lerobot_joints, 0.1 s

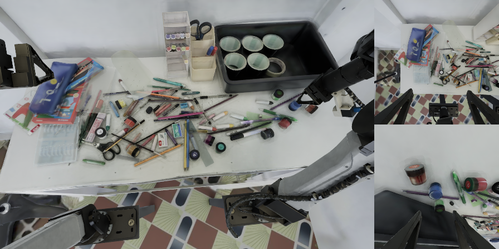R joints -38 114 91 -64 -12 106, 325 -448 78, 16 12 -98, -58 81 0, 58. L joints 13 78 98 -83 7 11, 280 271 305, 47 -2 -88, 0 -100 2, 93. Camera 47 -2 564, 39 -7 -92, -10 -99 3
{"right_j1.pos": -38.4, "right_j2.pos": 114.4, "right_j3.pos": 90.8, "right_j4.pos": -63.6, "right_j5.pos": -11.5, "right_j6.pos": 106.2, "right_grip.pos": 62, "left_j1.pos": 12.6, "left_j2.pos": 77.6, "left_j3.pos": 98.1, "left_j4.pos": -83.3, "left_j5.pos": 7.1, "left_j6.pos": 10.7, "left_grip.pos": 100}

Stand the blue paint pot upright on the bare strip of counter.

{"right_j1.pos": -38.4, "right_j2.pos": 114.6, "right_j3.pos": 90.2, "right_j4.pos": -62.6, "right_j5.pos": -11.5, "right_j6.pos": 106.2, "right_grip.pos": 62, "left_j1.pos": 12.6, "left_j2.pos": 77.6, "left_j3.pos": 98.1, "left_j4.pos": -83.3, "left_j5.pos": 7.1, "left_j6.pos": 10.7, "left_grip.pos": 100}
